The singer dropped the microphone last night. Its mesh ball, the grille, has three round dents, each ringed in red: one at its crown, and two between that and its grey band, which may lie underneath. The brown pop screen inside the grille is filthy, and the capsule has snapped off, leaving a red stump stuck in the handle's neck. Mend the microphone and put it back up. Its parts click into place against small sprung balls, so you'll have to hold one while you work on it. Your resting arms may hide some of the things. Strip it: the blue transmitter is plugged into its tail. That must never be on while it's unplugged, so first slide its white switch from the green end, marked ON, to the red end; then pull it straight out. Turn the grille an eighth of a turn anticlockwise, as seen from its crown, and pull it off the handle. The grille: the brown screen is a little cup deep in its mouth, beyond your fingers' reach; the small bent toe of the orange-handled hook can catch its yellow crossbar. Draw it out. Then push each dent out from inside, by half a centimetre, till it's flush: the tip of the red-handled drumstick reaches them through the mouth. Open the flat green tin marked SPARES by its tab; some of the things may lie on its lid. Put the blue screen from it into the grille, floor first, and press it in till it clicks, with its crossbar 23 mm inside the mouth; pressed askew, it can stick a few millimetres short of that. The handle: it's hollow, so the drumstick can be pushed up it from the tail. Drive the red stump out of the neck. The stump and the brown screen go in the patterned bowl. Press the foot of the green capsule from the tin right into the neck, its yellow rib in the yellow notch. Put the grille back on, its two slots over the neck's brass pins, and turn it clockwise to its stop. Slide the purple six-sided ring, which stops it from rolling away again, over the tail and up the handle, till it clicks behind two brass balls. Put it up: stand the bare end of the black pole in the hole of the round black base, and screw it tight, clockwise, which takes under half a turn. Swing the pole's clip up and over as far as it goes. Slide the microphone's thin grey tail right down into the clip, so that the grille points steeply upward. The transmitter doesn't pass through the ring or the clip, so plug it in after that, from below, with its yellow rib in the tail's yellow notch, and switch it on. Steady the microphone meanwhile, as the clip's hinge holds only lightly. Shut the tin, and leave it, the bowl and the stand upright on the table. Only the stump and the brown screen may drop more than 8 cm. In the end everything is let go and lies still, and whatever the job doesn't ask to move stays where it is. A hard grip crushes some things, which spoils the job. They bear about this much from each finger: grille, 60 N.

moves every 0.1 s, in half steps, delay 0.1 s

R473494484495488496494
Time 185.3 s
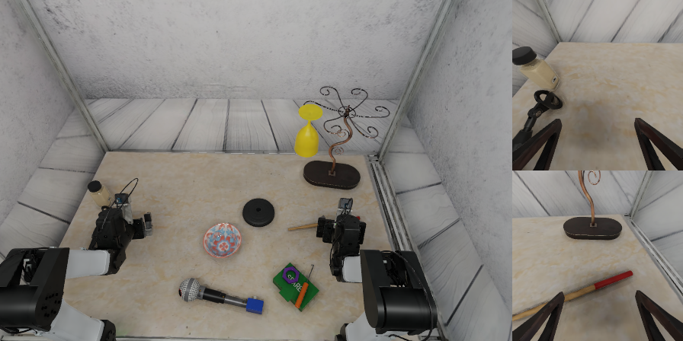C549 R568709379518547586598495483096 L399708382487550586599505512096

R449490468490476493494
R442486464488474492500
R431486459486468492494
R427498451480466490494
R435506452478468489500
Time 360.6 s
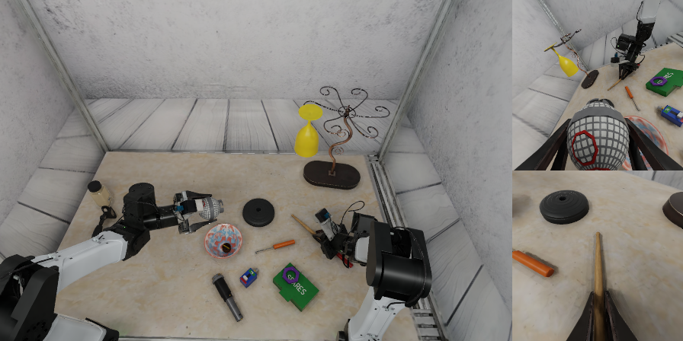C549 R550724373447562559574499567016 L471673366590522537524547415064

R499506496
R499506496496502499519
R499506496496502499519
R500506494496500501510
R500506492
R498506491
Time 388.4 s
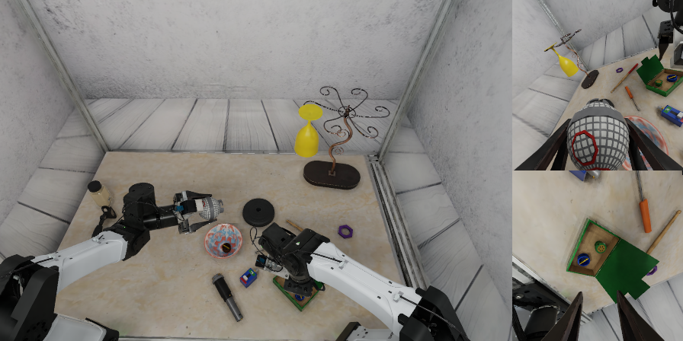C549 R532701326517597518526478594046 L471673366590522537524547415064

R485540487478464519500
R486534492483468516500
R487530494485474514500
R491528495486478511500
R491524495489482509500
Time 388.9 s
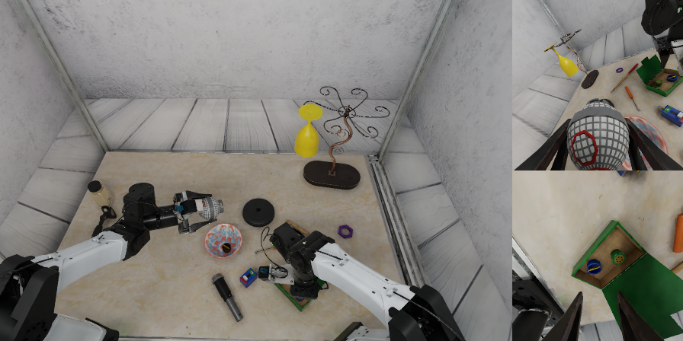C549 R533709323507599507511492599046 L471673366590522537524547415064

R491518495491484510500
R493518494491486510500
R495518494491488508500
R495518494490488507500
R493512494492490506500
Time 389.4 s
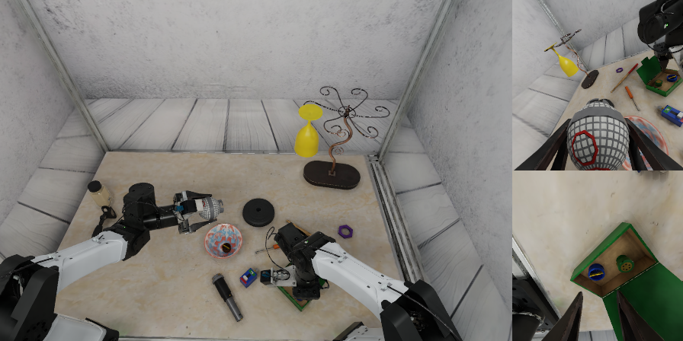C549 R533713323504600503504497600046 L471673366590522537524547415064

R493506496494494505500
R493502494496496505500
R493502494496496505500
R494502492495496503500
R493500494495498503500
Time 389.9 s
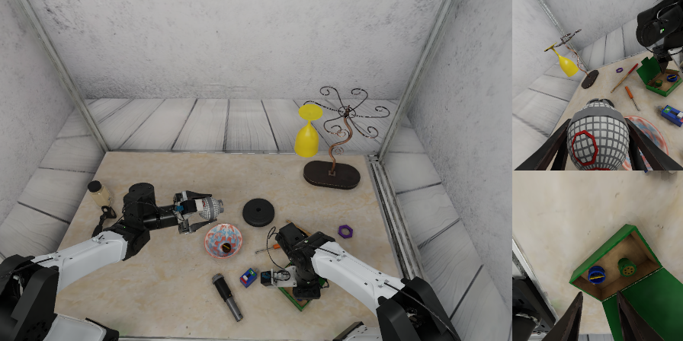C549 R533714323503600501501499600046 L471673366590522537524547415064

R495500494
R497500497
hold
hold
hold
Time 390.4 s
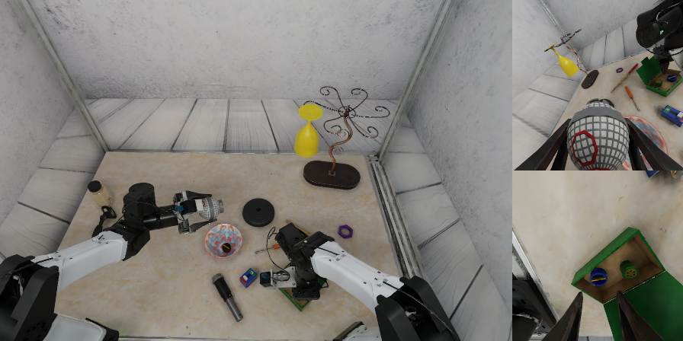C549 R532715323502600500500500600046 L471673366590522537524547415064

hold
R502510501500508500500
R504522501499516502500
R502522501499516502500
R502526501500514500500
R499524502502508501500
R499526502504506501500
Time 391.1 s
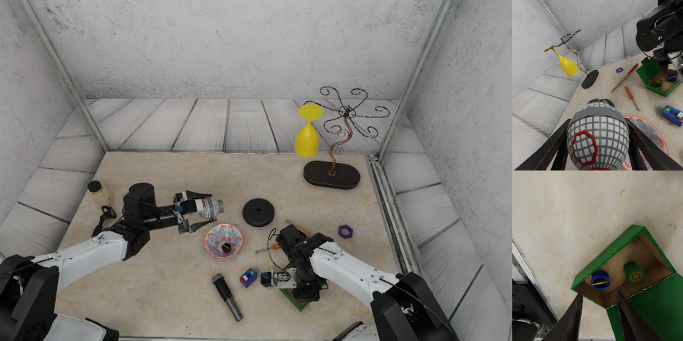C549 R533718322502600498505502600046 L471673366590522537524547415064

R501522502502506501500
R499520504504506501500
R498522506504506501500
R499524502
R501520502
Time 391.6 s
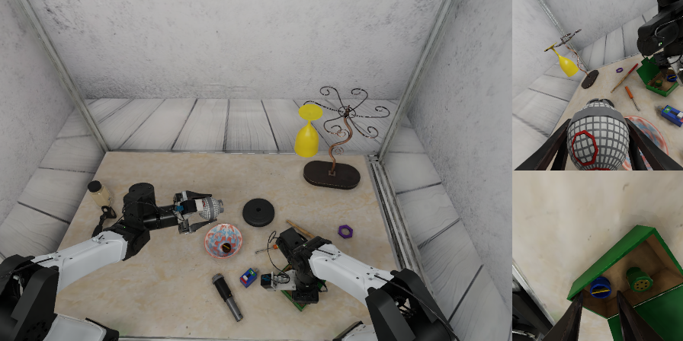C549 R533721322502600498505502600046 L471673366590522537524547415064

R501514502
R502510501
R502508499
R502508499
R502508499
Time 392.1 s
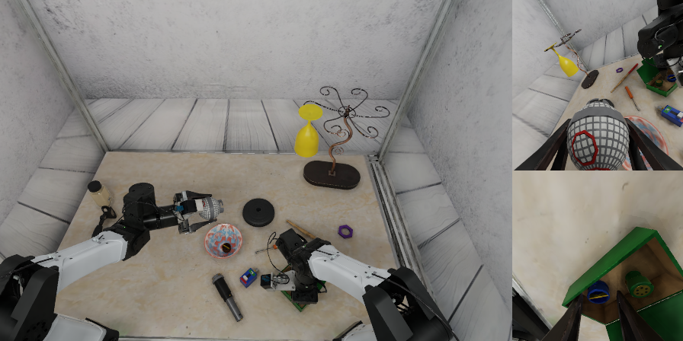C549 R532722322501600499506501600046 L471673366590522537524547415064

R502506499
R502504499
hold
hold
hold
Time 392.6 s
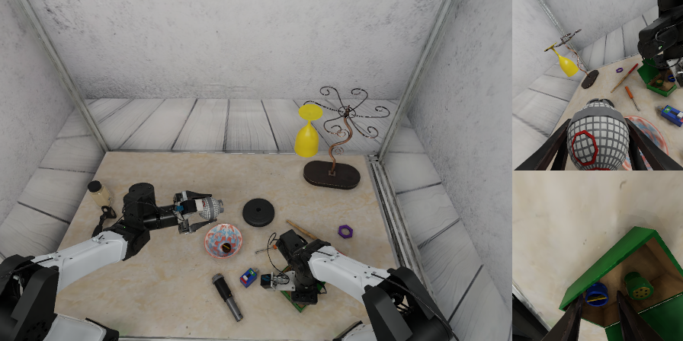C549 R532723323501600500508500600046 L471673366590522537523547415064

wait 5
R502500499498498499494
R502500499498498499494
R502498501500500500488
R499498502500500500488
R499496502502498501488
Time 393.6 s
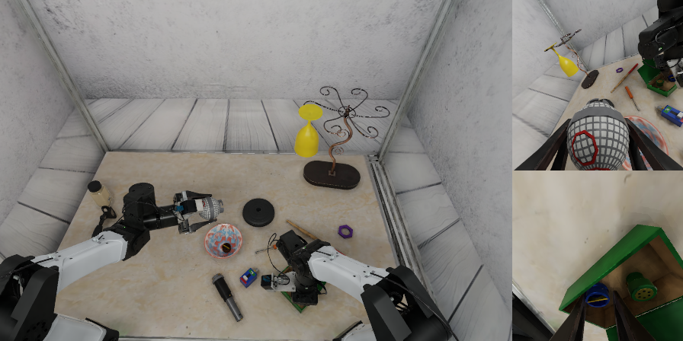C549 R533723322502600498508501600031 L471673366590522537524547415064

R499498504502498501488
R499498504502498501488
R499498504502500501488
R499498504502500501494
R499498504502500501494
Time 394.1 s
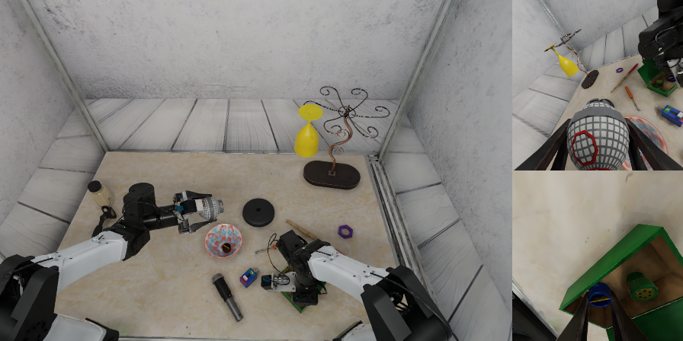C549 R533723322502600498508501600028 L471673366590522537524547415064

R499498504502500501494
R499498504502500501504
R499498504
R499498504
R497498503
R497498503
R497498503
R497498503
R497498503
R498498501
R497498503
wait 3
R498464501 L507478469515502492490
R496428501 L513456435530506484490
R488404499499502510500 L516434409542506477490
R486402490493506517500 L519412401548506472490
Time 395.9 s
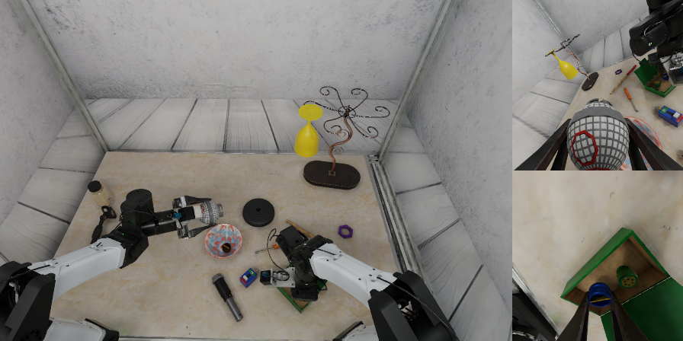C549 R531717325499600503508497600028 L471672360592517536523552418064

R477408472484510527500 L516402409551504469490
R466410467479512536500 L513406412549502468490
R451404467479512544500 L511412414547500468490
R444398469480510548500 L508416415547500468490
R438396469478510552500 L506416414547498468490
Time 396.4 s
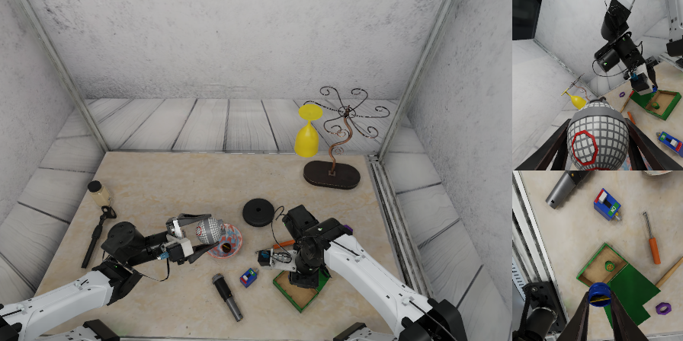C549 R525696326480598504513499599028 L476657338595490529527571435064

R436394469478508554500 L504416416547496468490
R440400470478506552500 L502426428542494471490
R441406472480504548500 L502438444536492475490
R449420477479502542500 L500454465529490479490
R448420478479500542500 L510468486519490487490
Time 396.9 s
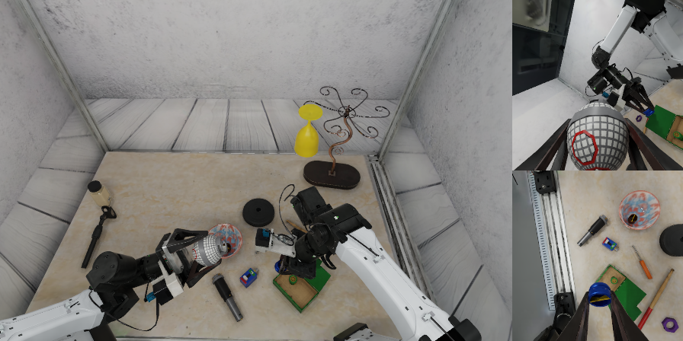C549 R515676324453588500516509598028 L479642320593467517537581455064

R449418481479500542500 L518476503509490492490
R450422485480500540500 L526480512503490497490
R448422485480498540500 L519478514501490496490
R446420486480496540500 L509480513502492494490
R446418486480494540500 L502490513499492498490
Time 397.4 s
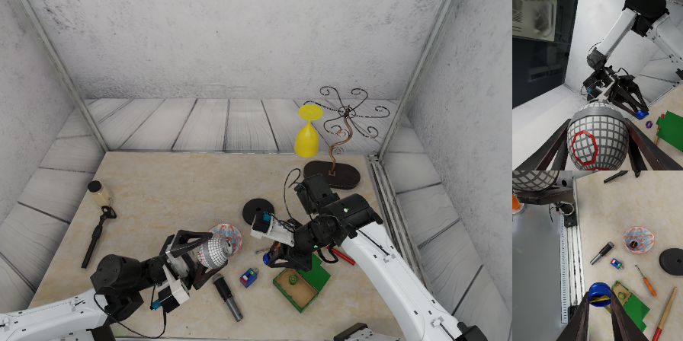C549 R508661322435576496513517598028 L483639318591463516541583461064

R445414488480494540500 L503494511499494498490
R447414489480492540500 L502492509499494498490
R450418487480490538500 L502492509497494497490
R458440486483490530500 L502492507
R462450487484490527500 L500494506
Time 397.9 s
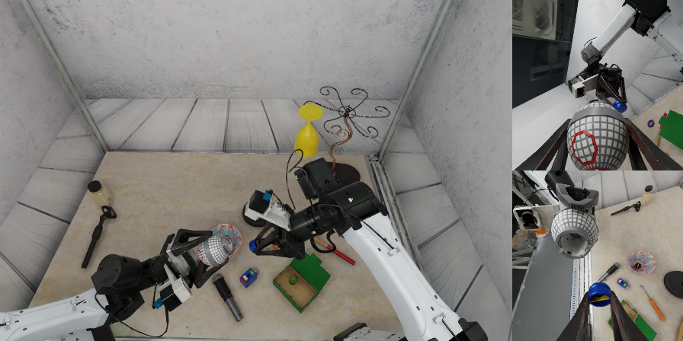C549 R500646322421561491508524597028 L483638319591462518542582462064

R465454490484490525500 L501498504
R466452496487492523500
R470456497489492522500
R472462496492492521500
R474468497493492517500
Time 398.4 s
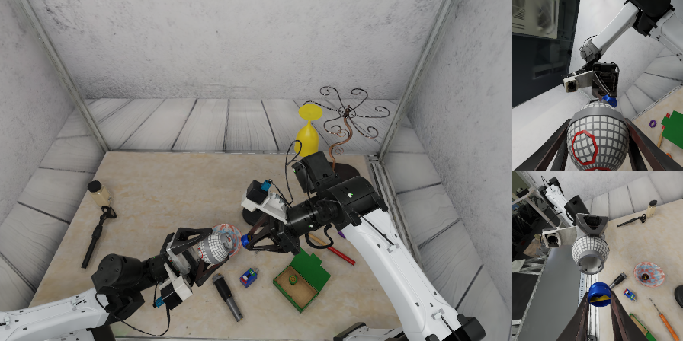C549 R496639321416552486503530595028 L483638320590461520543582462064

R476470497493492517500
R475470499494492515500
R477472500494492515500
R478474498494492515500
R482480499494492513500
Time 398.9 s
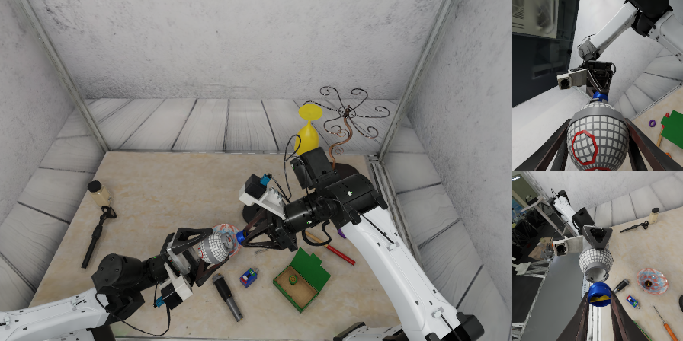C549 R494635321413547484500532595028 L483638320590462520543582462064

R484486497495494511500
R485488500495494509500
R487490500496494507500
R488490499496494507500
R488490499496494507500
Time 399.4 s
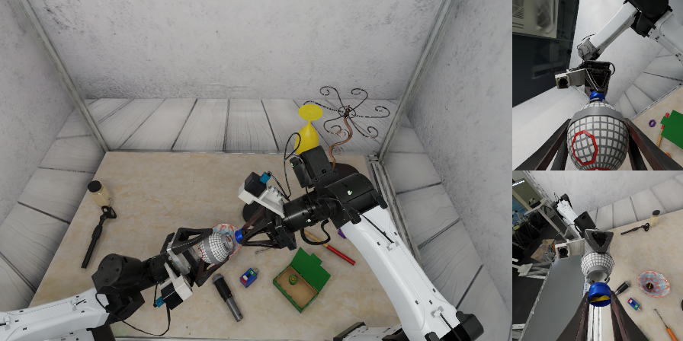C549 R494633321412545483499532595028 L483638320590462520543582462064

R490494497496494505500
R492494498499496504500
R496496499
hold
hold
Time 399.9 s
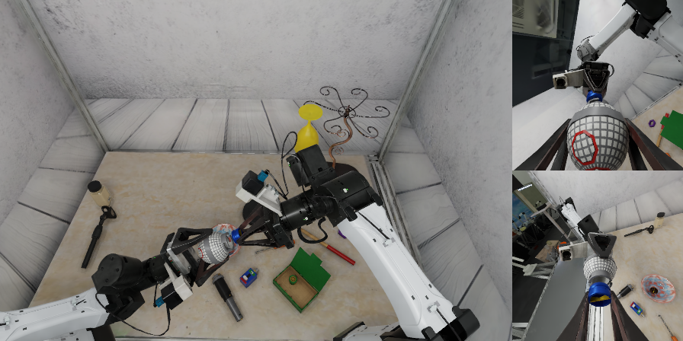C549 R492633321412542480495534594028 L483638320590462520543582462064

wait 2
L502496501
L504494499
L506492502
L506494502
L507496504
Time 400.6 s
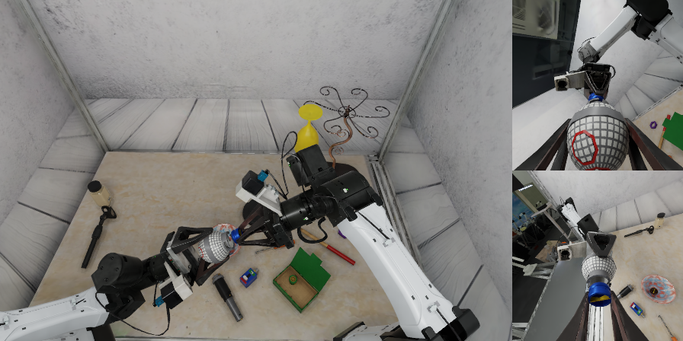C549 R492632321412542480495534594028 L483636320590461519543582462064

L507496504
L505500504
L503502503
L501504502
L502504501
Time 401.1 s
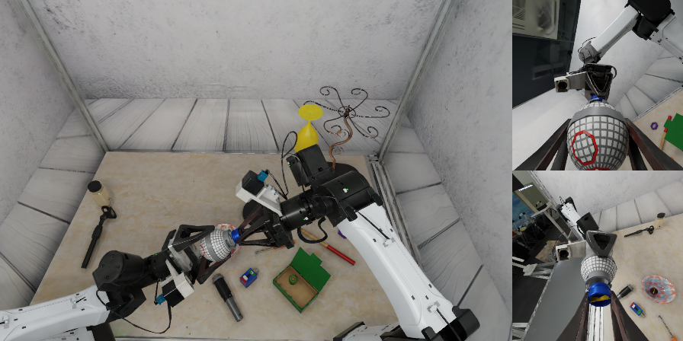C549 R492632321412542480495534594028 L484635320590461519543582462064

hold
hold
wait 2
L499500504500496500490
L499502504
L503500505
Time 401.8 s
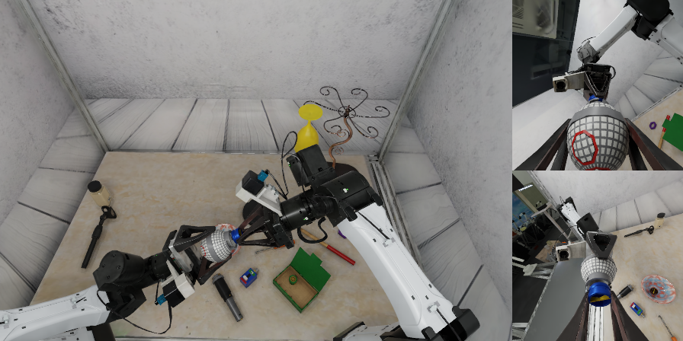C549 R492632321412542480495534594028 L485636320590462519543582461064

L505496506
L509496505
L509494505
L510494503
L512494503
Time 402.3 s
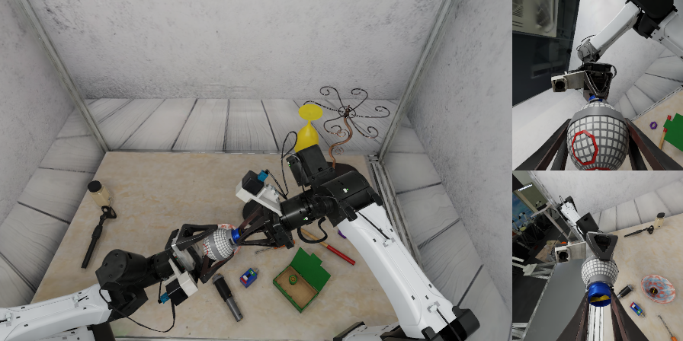C549 R492632321412542480495534594028 L486635321590462520543581461064

L508496502
L506498502
hold
hold
L500500500
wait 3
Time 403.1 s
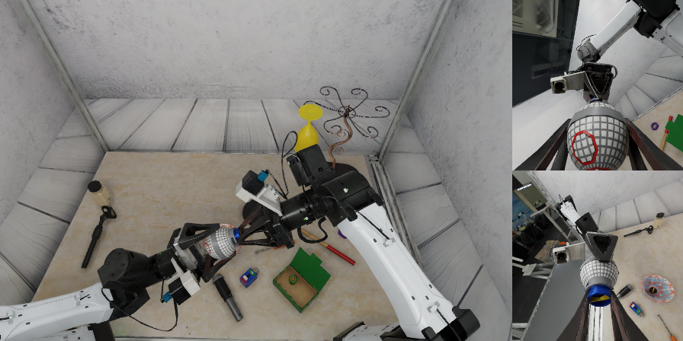C549 R492632321412543481495534594028 L487635321590462520543582461064

hold
hold
hold
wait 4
R500500500500500500519
R500500500500500500519
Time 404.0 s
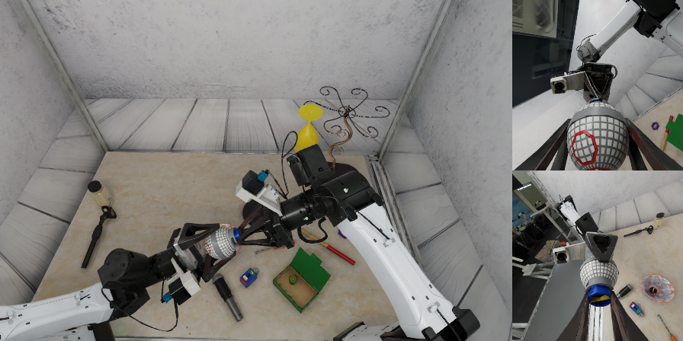C549 R492632321412543481496533594034 L487635321590462520543582462064

R500500500500500500512
hold
L498496499
L498496499
R508498502 L498496499
R515494505 L498496499
R523492507 L498496499
R524490509
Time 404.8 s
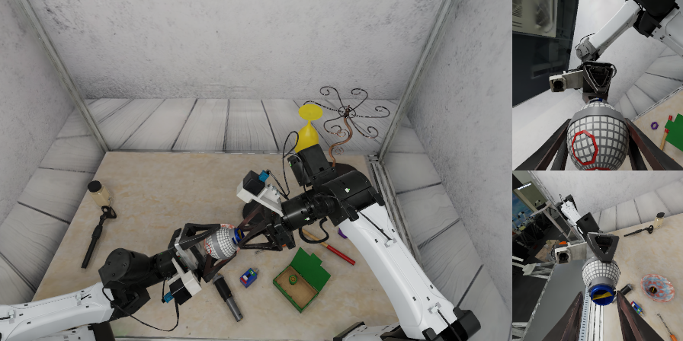C549 R493632320412543481496533594046 L487635321590462520543582462064

R517500507
R507504504
R504506501496498499494
R501504504496500501494
R500504506498500501488
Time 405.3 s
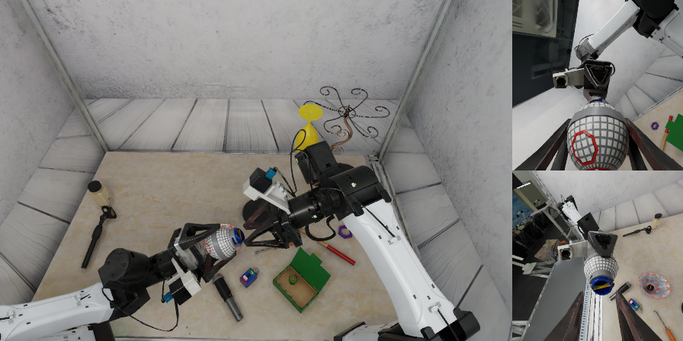C549 R496631321412543481496532595042 L487635321590462520543582462064

R500504506498500501488
R500504506498500501488
R501504504498500499488
R499504502498500499488
R500502500498500499489
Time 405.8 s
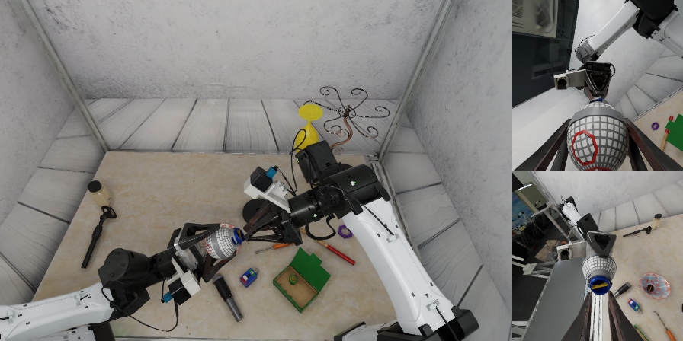C549 R496631321412543481495533594020 L487635321590462520543582462064

R500502500498500499494
hold
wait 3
R492502498
R487506496
R488506497
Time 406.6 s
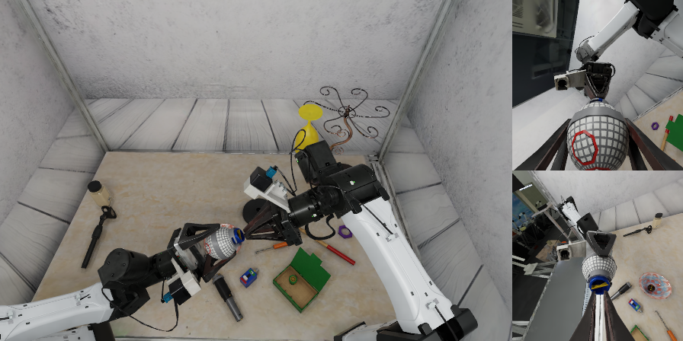C549 R495631322412542480495534594012 L487635321590462520543582462064

R487506496
R485500494
R488500492
R487500494
R487502496506502500500
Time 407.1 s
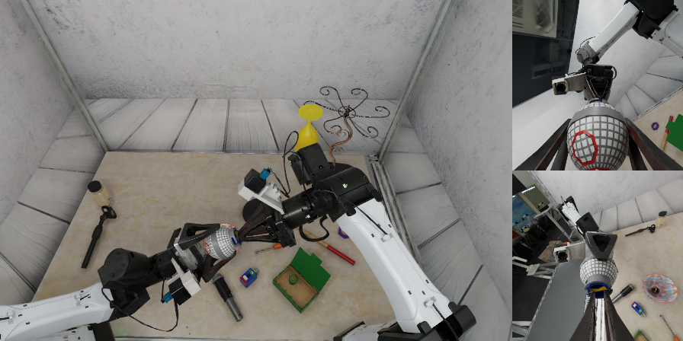C549 R493633321412542479494536593012 L487635321590462520543582462064

R488502497507502498500
R494502498507504498500
R498500499507504498500
R500500500505504497500
R501500498505504497500
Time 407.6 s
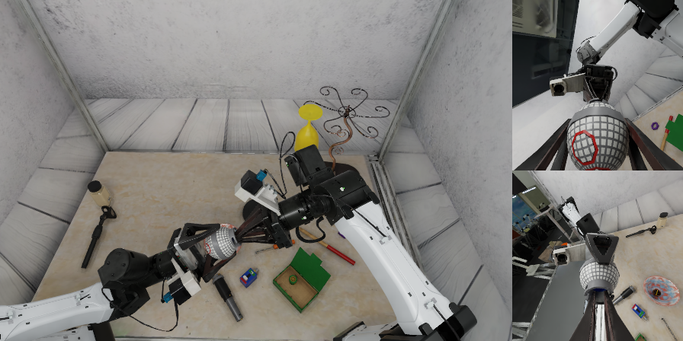C549 R491633321411541478494536593012 L487635321590462520543582462064

R501500498505504497500
R501500498505502497500
hold
hold
hold
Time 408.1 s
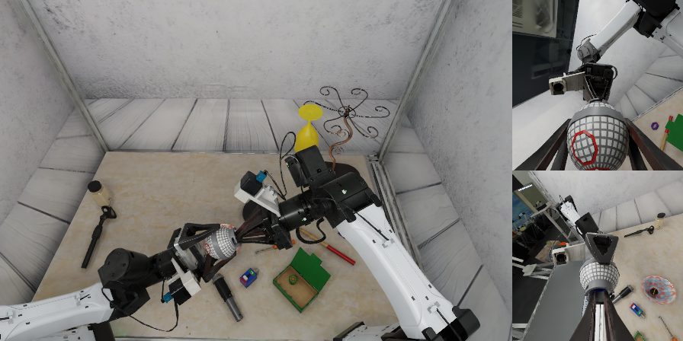C549 R491633321412542480495534594012 L487635321590462520543582462064

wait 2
R506496502 L492502500
R513494504 L485506500
R528492510500502500500 L480508498
R541494516 L475516499
R550516529502508499500 L479526494
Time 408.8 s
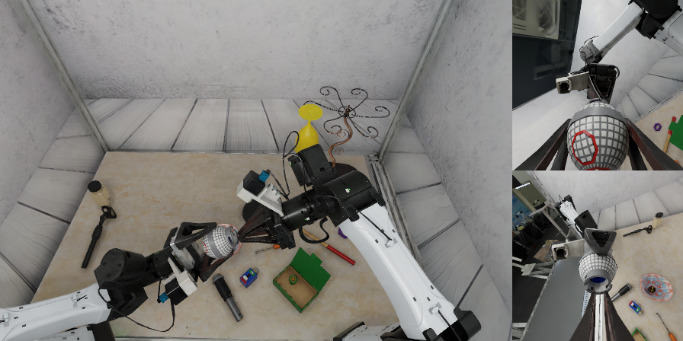C549 R494632321412544482497533594012 L485633320589460520545582463064

R552536534504510499500 L486530490494502505490
R554550537508514500500 L489528486494502505490
R556554537510514501509 L494526492494502505490
R556550537515514500509 L501532498494502507490
R555548541517514499505 L505534504493502508490
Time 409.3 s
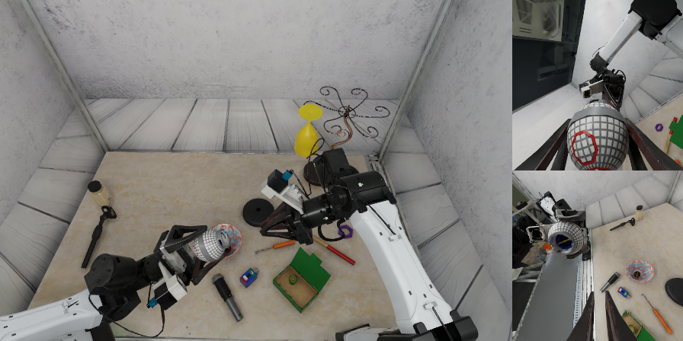C549 R505641330412547494510531594018 L481632318589458520546581464064

R540538533515510500500 L505534504493502508490
R540540533515510498505 L507534506493502508490
R546544534516512496505 L506532508493502508490
R555554541516516494500 L505528512494500507490
R544544534514512496500 L503522511496500505490
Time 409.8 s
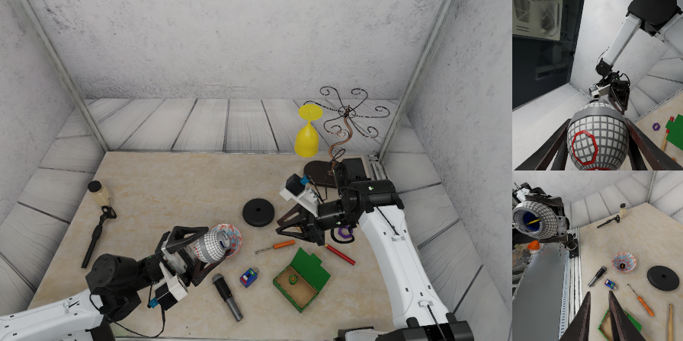C549 R514650337413549506521526594025 L482634319589460520545581462064

R545546532514512496506 L502520509
R548548535514512494506 L500518506
R558558538514516494500 L499514504
R545546532512512493500 L501514502
R545548530512512493506 L501514502
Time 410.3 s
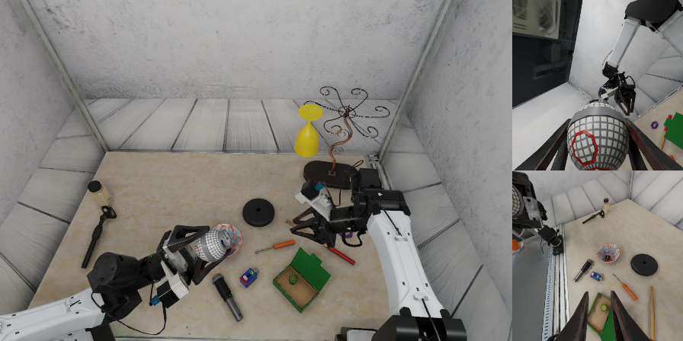C549 R524661343416552518532520593030 L482635320590461520544581462064

R549550531512512493506 L499512502
R559562534510514493500 L499506502
R548550529508510494500
R548554529508508494500
R550560527508510494500
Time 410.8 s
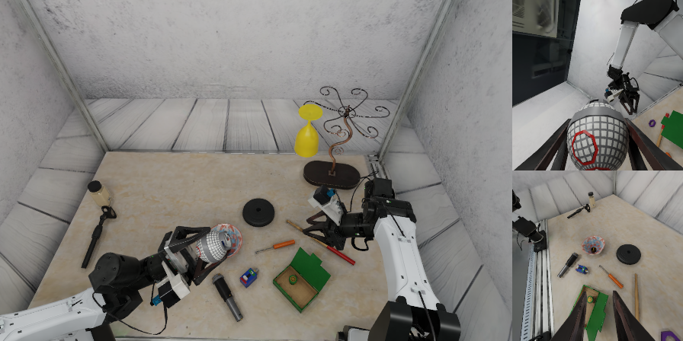C549 R533670349421554528541513590036 L482637320590462520543581461064

R561572528506512493500
R550560523504508495500
R548558522506508493500
R551562519506510493500
R559572517506512493500
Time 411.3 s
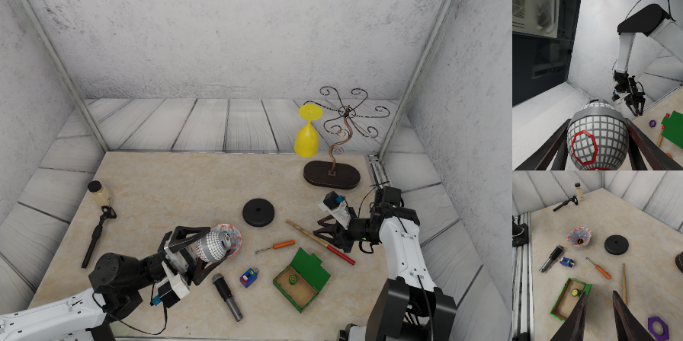C549 R543681353425556536548508587036 L482636320590462520543581461064

R550560515504510495500
R549562512504508495500
R551564511506508493500
R556574508504510495500
R549562504504508495500
